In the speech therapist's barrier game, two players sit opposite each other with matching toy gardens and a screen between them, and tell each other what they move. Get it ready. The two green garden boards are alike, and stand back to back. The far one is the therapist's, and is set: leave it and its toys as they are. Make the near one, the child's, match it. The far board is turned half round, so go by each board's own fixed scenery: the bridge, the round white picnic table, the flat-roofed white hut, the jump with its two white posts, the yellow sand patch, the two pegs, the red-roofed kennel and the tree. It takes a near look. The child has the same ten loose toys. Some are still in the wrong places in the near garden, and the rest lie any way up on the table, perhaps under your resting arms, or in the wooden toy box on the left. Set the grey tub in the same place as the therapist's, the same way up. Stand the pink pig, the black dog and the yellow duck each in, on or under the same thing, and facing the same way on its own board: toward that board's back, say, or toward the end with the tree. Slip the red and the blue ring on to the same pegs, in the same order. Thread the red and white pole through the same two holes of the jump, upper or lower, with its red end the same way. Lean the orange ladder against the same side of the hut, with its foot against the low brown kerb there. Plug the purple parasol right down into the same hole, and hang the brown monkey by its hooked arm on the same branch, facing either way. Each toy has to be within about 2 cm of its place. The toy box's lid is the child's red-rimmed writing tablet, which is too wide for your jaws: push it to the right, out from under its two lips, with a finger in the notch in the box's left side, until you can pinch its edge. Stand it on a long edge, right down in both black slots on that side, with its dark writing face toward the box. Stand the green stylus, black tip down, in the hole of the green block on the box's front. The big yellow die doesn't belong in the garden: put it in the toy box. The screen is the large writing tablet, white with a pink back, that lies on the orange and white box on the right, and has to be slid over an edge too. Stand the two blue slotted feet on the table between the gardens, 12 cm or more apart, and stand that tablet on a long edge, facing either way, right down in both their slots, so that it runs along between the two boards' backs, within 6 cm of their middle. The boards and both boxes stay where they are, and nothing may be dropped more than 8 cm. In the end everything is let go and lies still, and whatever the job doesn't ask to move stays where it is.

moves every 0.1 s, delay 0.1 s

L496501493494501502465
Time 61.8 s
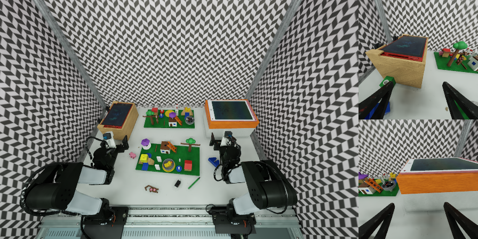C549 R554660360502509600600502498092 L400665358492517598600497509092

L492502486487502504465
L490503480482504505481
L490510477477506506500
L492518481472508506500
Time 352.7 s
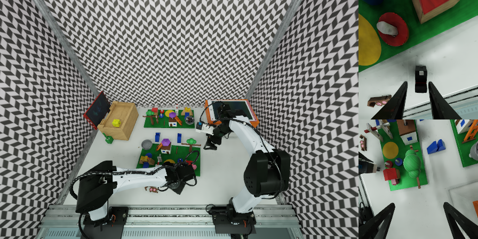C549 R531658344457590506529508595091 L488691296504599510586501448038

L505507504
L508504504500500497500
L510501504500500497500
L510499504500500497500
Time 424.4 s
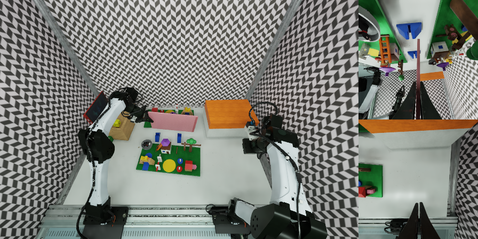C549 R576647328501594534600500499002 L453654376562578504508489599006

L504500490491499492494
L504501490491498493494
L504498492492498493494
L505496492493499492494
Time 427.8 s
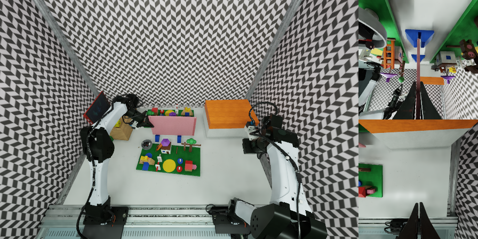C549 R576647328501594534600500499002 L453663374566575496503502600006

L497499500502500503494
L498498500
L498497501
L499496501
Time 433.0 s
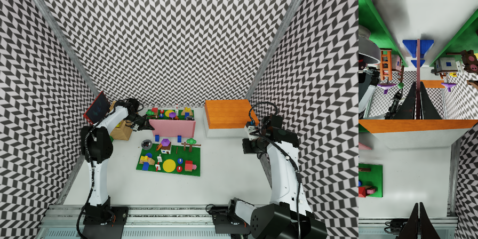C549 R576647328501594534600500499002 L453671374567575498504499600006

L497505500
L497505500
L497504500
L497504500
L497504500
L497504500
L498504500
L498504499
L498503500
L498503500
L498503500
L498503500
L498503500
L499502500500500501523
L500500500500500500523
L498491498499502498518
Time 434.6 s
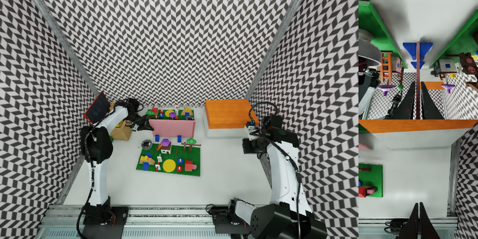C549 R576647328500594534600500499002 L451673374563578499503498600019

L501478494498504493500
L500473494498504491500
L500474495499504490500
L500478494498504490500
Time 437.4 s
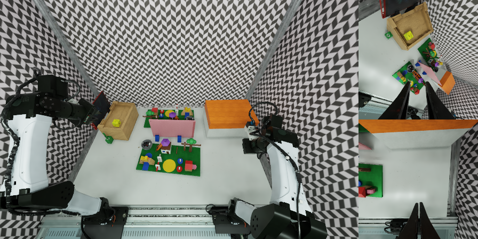C549 R576647328500594534600500499002 L401608347511583555557449565028

L484501489505523521500
L485504491503524521500
L486505492503525520500
L488509493501526519500
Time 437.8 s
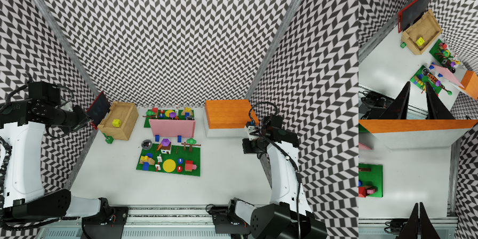C549 R576647328500594534600500499002 L392612340498586552575467557028

L489511494500526518500
L491514497500527517500
L491517498499528515500
L494522499498529513500
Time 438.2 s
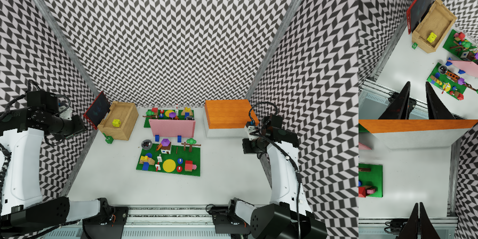C549 R576647328500594534600500499002 L385619333490589544589488544028

L496525501498530511500
L503530503499529506500
L507532505500528502500
L510526508503524499500
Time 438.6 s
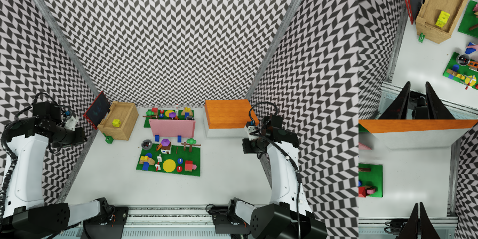C549 R576647328500594534600500499002 L380631327487593535597504526028

L512521511505521497500
L514515513506517495500
L516512515507515493500
L516510515507513493500
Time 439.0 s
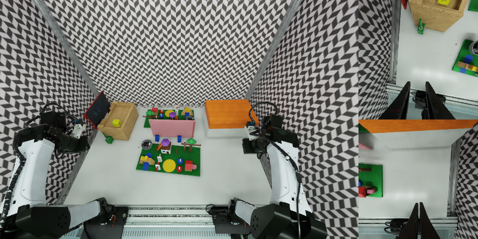C549 R576647328500594534600500499002 L379640324489595529599508513028

L516508515508512492500
L516505515508510492500
L516502515509509492500
L516502516509509492500
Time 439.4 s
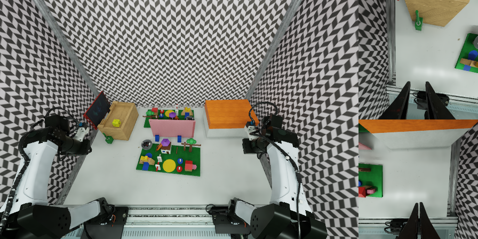C549 R576647328500594534600500499002 L380645323490596527599508508028

L517502515508509492500
L516502515508509492500
L516500515508508492500
L516498516508508491500
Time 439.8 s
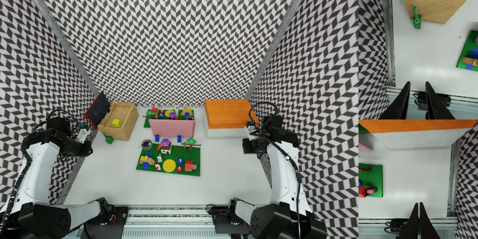C549 R576647328500594534600500499002 L380648323491596527600508506028

L516496516509507491500
L516495517509507492500
L516495517509506492500
L516495516509506492500
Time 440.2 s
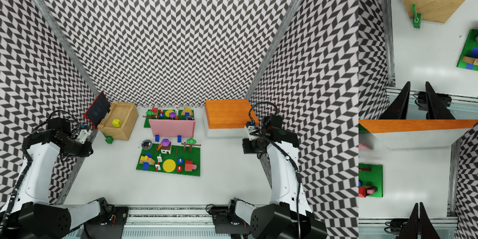C549 R576647328500594534600500499002 L380648323492596526600507505028

L516495516509506492500
L516495514508506492500
L514496511506505493500
L512497508504504494500
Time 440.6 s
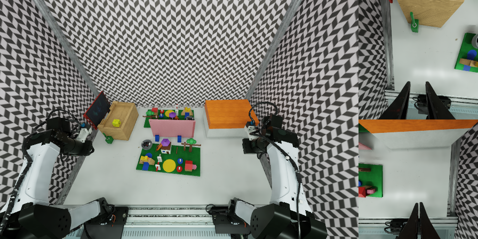C549 R576647328500594534600500499002 L381648325494595531600505503028

L509498505503503495500
L506499503502502496500
L503499501
hold
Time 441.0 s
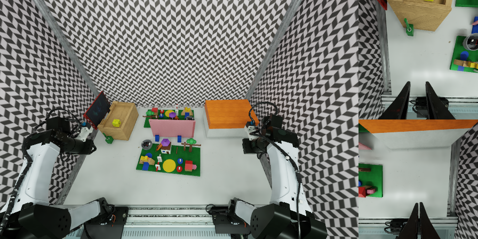C549 R576647328500594534600500499002 L383647327500594534600500500028

hold
hold
hold
R500500500500500500540 L499500499499500501532
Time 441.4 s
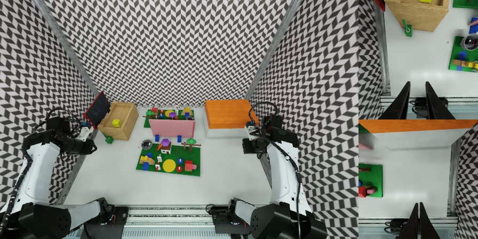C549 R576647328500594534600500499002 L384647327501594535600499500028

R500500500500500500540 L499500499499500501532
R500500500500500500540 L499500499499499501518
R500500500500500500519
R500500500500500500511
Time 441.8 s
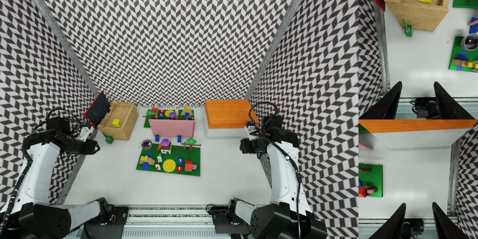C549 R576647328500594534600500499049 L384647327501594535600499500059

L498500499
hold
hold
hold
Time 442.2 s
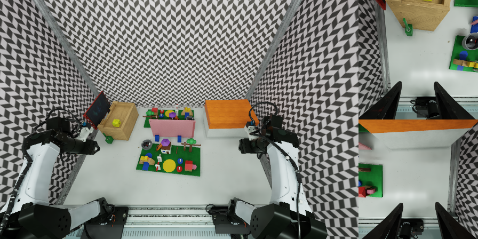C549 R576647328500594534600500499060 L384647327500594534600500500060

hold
hold
hold
hold
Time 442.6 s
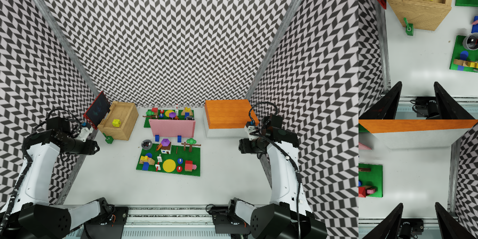C549 R576647328500594534600500499060 L383647327500594534600500501060

hold
hold
hold
hold
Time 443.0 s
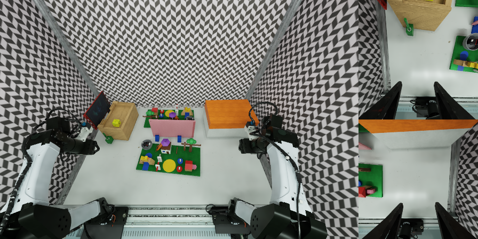C549 R576647328500594534600500499060 L383647327499594534600500501060

hold
hold
hold
hold
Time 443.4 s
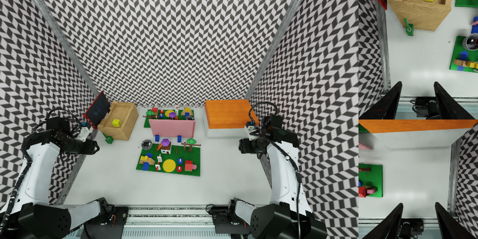C549 R576647328500594534600500499060 L383647327499594534600500501060

hold
hold
hold
hold
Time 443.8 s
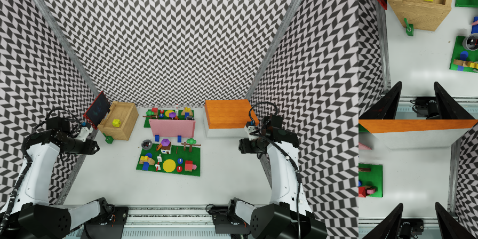C549 R576647328500594534600500499060 L383647327499594534600500501060

done
